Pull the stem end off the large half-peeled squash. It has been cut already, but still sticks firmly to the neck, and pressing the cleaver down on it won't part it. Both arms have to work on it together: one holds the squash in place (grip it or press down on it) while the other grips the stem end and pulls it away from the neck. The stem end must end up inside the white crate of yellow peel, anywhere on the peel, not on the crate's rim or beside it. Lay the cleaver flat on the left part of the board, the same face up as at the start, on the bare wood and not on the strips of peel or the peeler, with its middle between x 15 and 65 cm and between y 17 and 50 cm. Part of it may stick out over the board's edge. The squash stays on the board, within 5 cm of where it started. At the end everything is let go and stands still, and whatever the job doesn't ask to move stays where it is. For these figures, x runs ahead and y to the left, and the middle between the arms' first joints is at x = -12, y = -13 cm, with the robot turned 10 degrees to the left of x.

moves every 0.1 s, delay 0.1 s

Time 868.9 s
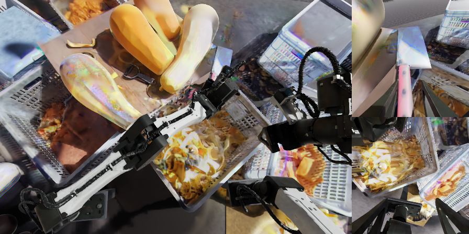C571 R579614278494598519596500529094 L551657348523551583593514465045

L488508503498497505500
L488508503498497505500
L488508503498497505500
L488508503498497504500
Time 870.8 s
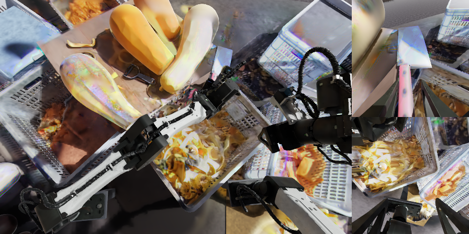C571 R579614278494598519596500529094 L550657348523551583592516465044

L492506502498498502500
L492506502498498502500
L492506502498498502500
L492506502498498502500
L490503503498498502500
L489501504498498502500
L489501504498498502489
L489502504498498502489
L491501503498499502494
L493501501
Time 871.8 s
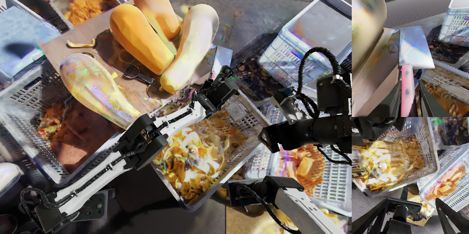C571 R579614278494598519596500529094 L549657349521551584593517466033

L493501501
L493501501
L493501502497499501467
L493501501497499501467
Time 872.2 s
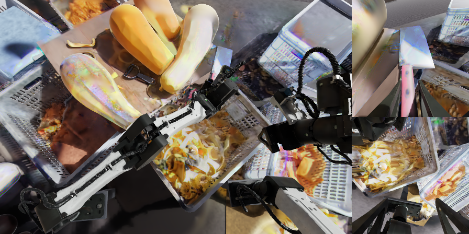C571 R579614278494598519596500529094 L549657349521551584593517466028

L496500500497500500477
L496500500497500500477
L496501500497500501477
L496495500
L495490500
L493485501
L491480501
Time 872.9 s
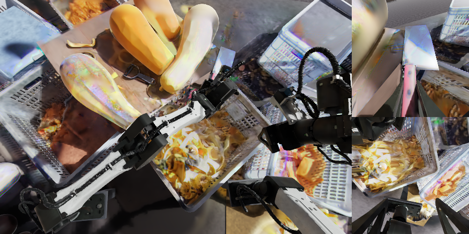C571 R579614278494598519596500529094 L549657349520551584593518467024

L487479503497502500490
L485480505
L485480508499502499490
L486481511
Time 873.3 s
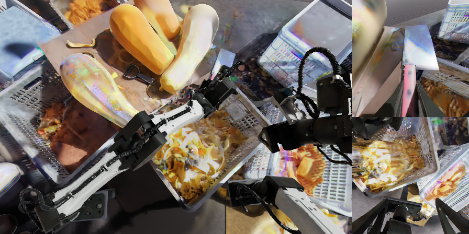C571 R579614278494598519596500529094 L547656347523554581591518463024

L484481513501500499490
L481481515
L478481516502498499490
L478481517502497500490
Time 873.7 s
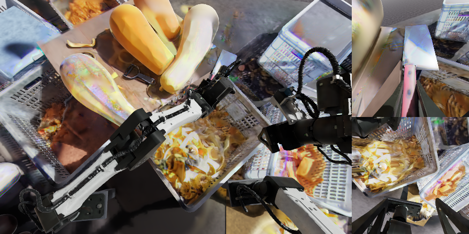C571 R579614278494598519596500529094 L547656346527554579589517458024

L479481517502496500490
L480481518502494500490
L480482518502494500490
L479482518502494500490
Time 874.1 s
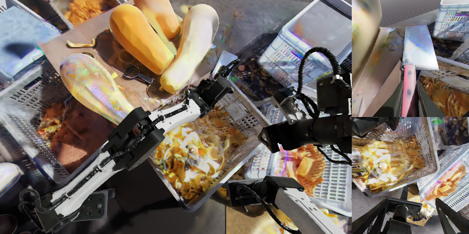C571 R579614278494598519596500529094 L547656346529555578588516456024

L480482518502494500490
L480482518502494500490
L480482518502493500490
L479482518502493500490
L480482518502493500490
L480482518502493500490
L480482518502494500490
L479482518502494500490
L480482518502494500490
L500500500500500500490
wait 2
L498500501
L499491501
L500482500
L501470498
L502457496
L501441489
L501425483
L503429486502499497490
L509415480505501492490
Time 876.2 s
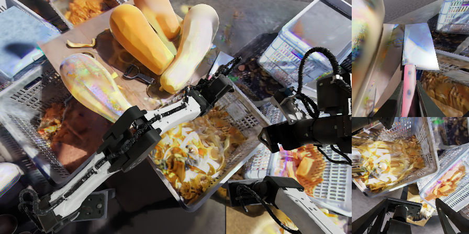C571 R579614278494598519596500529094 L541653344522561576587523456024

L519420483507502488490
L525423486508503485490
L534427492509503483490
L538429494510504481490
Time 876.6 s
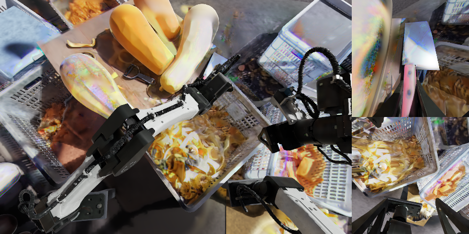C571 R579614278494598519596500529094 L535650341516565574586528457024

L538429494510504481490
L538429494510504481490
L534430497510504482490
L533433499510504483490
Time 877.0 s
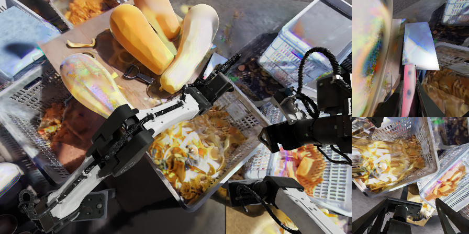C571 R579614278494598519596500529094 L536649340517565574587526458024

L523424491509503485490
L510421481507502487490
L496422472505501490490
L488436468503500494490
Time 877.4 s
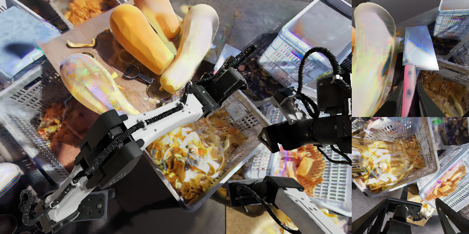C571 R579614278494598519596500529094 L542628335526558577588519456024

L485453469
L486478478
L486497485499498504490
L489511495498498505490
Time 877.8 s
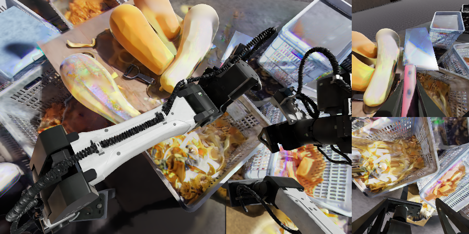C571 R579614278494598519596500529094 L540607325532553579588514455024

L491516500499498505490
L493513502499498504490
L495510503500498503490
L496509503
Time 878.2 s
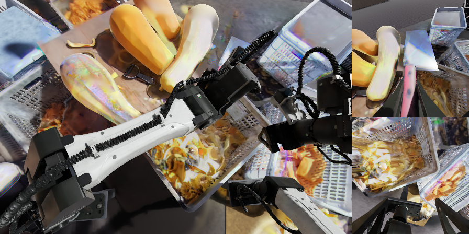C571 R579614278494598519596500529094 L538608323530555578588515456024

L497508504
L497507504
L498507503
L499507503
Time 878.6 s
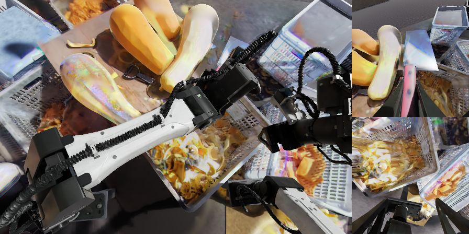C571 R579614278494598519596500529094 L537608323528555578589516457024

L500506502
L501504502
L502504501
L502504501
L502503501
L502503502
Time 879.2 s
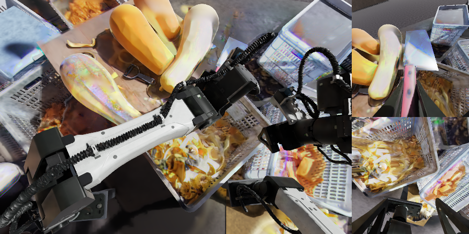C571 R579614278494598519596500529094 L537609323527556579589517457024

L502504501
L501504501
L501504500
L501505500
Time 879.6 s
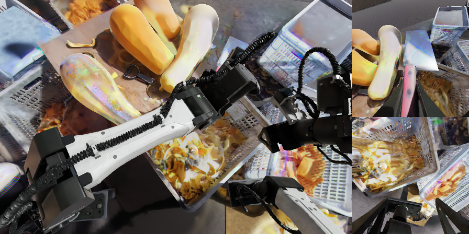C571 R579614278494598519596500529094 L537608324528555579589516457024

L501505500
L500505500
L500503500
hold
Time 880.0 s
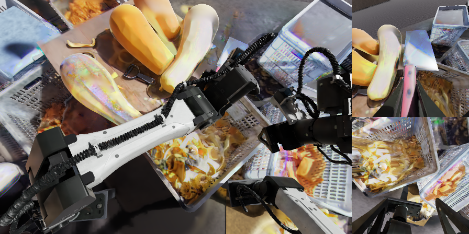C571 R579614278494598519596500529094 L537609324528555579589517457024

hold
hold
L491497498
L483495495500498500490
L463487488500495499490
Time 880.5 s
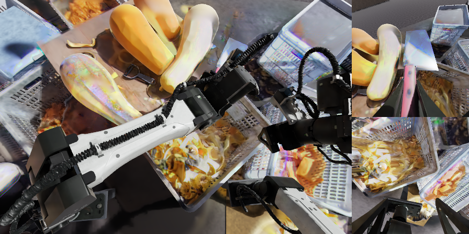C571 R579614278494598519596500529094 L537612323527556578588518457024

L447468483502492496490
L434445483505489492490
L429429488508486488490
L425432494508485487490
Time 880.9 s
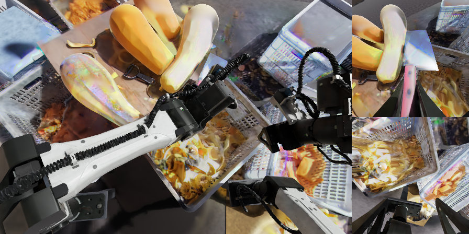C571 R579614278494598519596500529094 L521615316520561576588523459024

L422448496507485489490
L419465499504485492490
L418476500503486493490
L418480503503487493490
